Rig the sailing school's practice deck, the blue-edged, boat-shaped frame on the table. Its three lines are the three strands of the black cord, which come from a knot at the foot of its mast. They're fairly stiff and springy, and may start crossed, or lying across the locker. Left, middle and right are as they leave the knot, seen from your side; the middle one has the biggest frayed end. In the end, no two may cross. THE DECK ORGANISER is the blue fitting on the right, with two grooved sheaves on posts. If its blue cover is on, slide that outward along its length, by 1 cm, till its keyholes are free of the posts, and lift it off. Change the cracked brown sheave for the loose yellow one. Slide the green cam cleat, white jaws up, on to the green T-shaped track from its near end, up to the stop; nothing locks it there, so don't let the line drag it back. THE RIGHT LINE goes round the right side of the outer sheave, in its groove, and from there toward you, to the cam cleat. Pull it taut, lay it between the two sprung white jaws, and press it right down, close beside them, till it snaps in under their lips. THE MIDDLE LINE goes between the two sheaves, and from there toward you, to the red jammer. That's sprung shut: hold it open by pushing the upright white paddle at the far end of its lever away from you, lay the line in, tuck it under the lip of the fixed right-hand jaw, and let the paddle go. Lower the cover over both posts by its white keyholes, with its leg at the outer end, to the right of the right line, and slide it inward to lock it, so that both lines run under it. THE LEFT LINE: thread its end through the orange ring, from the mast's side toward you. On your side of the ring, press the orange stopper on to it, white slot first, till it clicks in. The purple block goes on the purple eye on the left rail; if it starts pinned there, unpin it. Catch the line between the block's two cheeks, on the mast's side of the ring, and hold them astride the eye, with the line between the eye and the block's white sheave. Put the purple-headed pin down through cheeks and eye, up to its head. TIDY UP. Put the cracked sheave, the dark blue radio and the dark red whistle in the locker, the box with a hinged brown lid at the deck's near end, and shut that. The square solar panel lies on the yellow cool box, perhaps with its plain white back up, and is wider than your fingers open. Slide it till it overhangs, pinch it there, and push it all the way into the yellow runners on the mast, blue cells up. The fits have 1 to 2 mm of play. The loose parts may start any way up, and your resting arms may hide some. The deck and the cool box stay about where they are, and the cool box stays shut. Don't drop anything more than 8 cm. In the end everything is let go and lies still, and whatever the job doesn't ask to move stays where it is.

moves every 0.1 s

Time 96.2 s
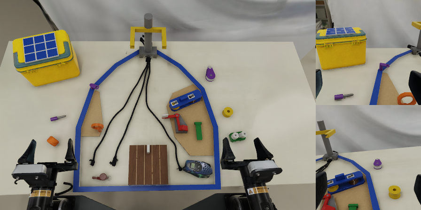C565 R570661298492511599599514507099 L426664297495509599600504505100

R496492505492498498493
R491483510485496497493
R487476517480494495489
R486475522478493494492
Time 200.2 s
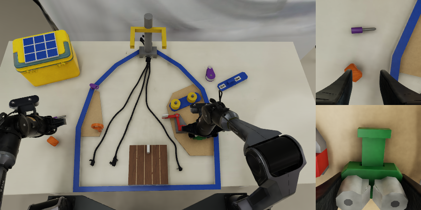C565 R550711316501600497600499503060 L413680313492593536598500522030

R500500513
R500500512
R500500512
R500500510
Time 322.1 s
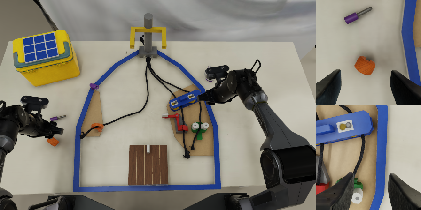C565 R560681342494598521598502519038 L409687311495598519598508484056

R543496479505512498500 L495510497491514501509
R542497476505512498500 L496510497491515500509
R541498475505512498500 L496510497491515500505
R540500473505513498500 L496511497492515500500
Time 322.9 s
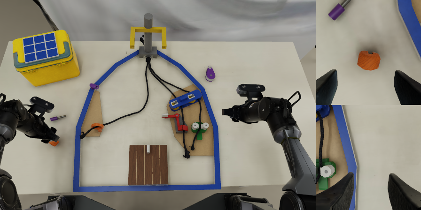C565 R579678325499595531600503494038 L407692309499600506590504456064

R521505484502507497500 L498510498496507499500
R520505484502506497500 L498511498496506499500
R518505486502506497500 L499511499496505499500
R517505489502505497500 L500511498496504499500
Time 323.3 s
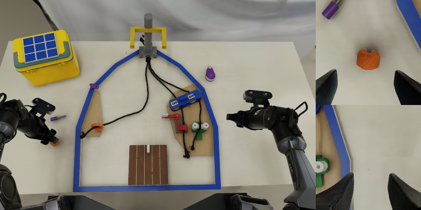C565 R583678320501594534599503488038 L406695308500600503587501452064

R515505491501504497500 L500510498497504499500
R515505492501503497500 L499509499497503499500
R514505492501503497500 L499509499498503500500
R514505492501503497500 L499509499498503500500
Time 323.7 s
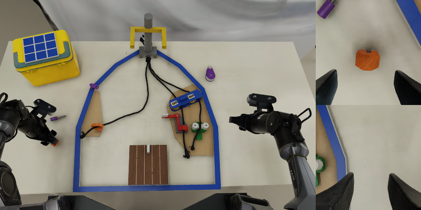C565 R585678318503594535599503484038 L406696308501600501586500449064

R513505492500503497500 L499509499498503500500
R511504495500502497500 L500507499498502499500
R510504497500501497500 L500506499
R509504498500501497500 L500505499
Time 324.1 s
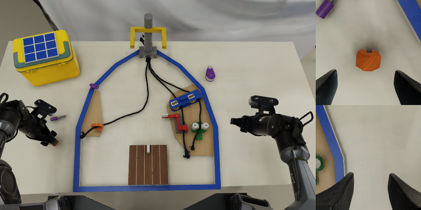C565 R586678317503593536598503483038 L406697308501600501585500448064

R509504498500501497500 L500505499
R509504499499501497500 L501505499
R509504499499500497500 L501504500
R507504499 L501502500
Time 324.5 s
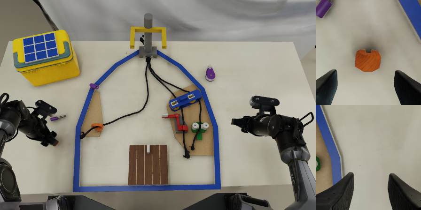C565 R587678316505593536598502482038 L406698308501600500585499448064

R504504499
R502503500
R501502500
hold
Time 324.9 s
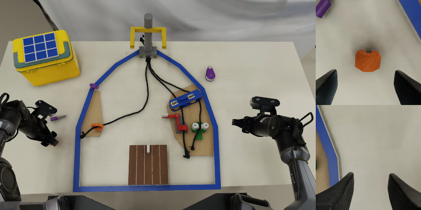C565 R588679316506593535598501482038 L406698308501600500585499448064

hold
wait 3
L500511500500502500500
L500520499
L501523499500503500500
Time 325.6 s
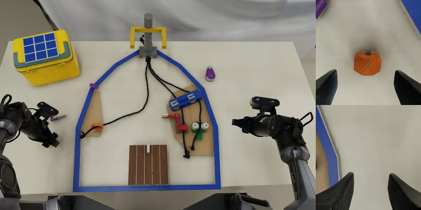C565 R588679316506593535598501482038 L406702307501600499584499446064

L501521500500503500500
L500517501500503500500
L500515501
L500512500501502500500
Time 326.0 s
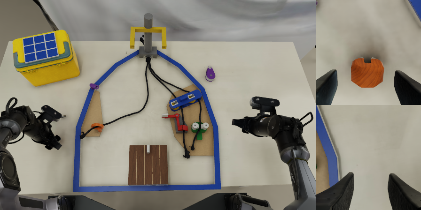C565 R588679316506593535598501482038 L406707307501600499583498444064

L500510500
L500509500
L501508500500501500500
L501507500
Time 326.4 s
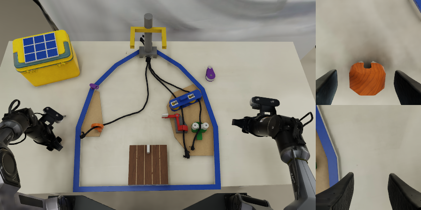C565 R588679316506593535598501482038 L406711307501600499582499443064

L501507500
L500505500
L500503500
L500501500500500500492
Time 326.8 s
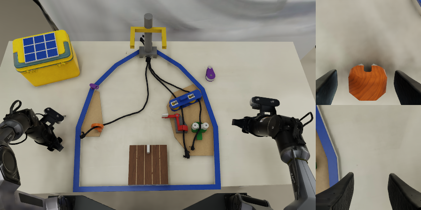C565 R588679316506593535598501482038 L406712307501600499582499443063

L500500500500500500492
L500500500500500500485
L500500500500500500485
L500500500500500500485
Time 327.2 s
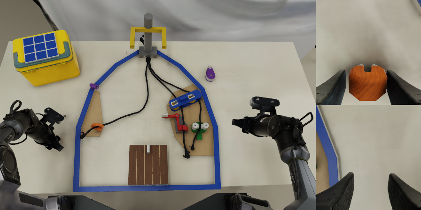C565 R588679316506593535598501482038 L406712307501600499582499443043

L500500500500500500485
L500500500500500500485
L500500500500500500485
L500500500500500500492
